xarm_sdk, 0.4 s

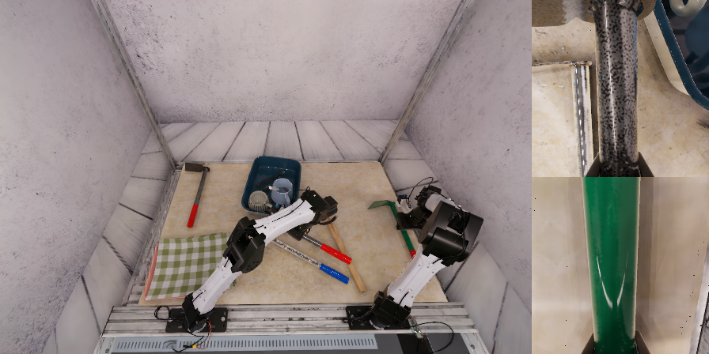R 333 -521 14, 15 1 -99, -1 -100 -1, 22. L 287 -27 98, 26 28 -92, 84 -55 6, 22. Camera -138 70 896, 66 0 -75, -1 -100 -1
right.set_servo_cartesian([333.0, -521.3, 13.8, -179.4, -8.4, -0.7])
right.set_gripper_position(198)
left.set_servo_cartesian([286.6, -27.3, 98.4, 176.0, -22.1, 58.3])
left.set_gripper_position(199)

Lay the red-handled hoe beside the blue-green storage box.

right.set_servo_cartesian([335.4, -522.2, 17.1, -180.1, -9.4, -1.0])
right.set_gripper_position(0)
left.set_servo_cartesian([282.1, -22.9, 117.5, 175.1, -21.7, 58.4])
left.set_gripper_position(0)
